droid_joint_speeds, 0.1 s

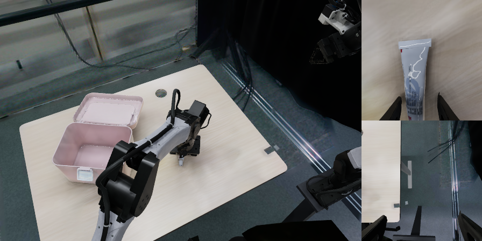R joints -12 77 99 -84 -6 -12, 276 -438 326, 49 1 -87, 3 -100 0, 92. L joints -54 140 115 -54 -9 -24, 324 -2 16, 24 -6 -97, -47 -88 -6, 44. Camera -109 206 810, 56 -26 -79, -42 -91 0

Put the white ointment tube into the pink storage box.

[0.00, 0.00, 0.00, 0.00, 0.00, 0.00, 0.00, -0.02, 0.04, 0.07, -0.04, 0.00, 0.00, 0.60]
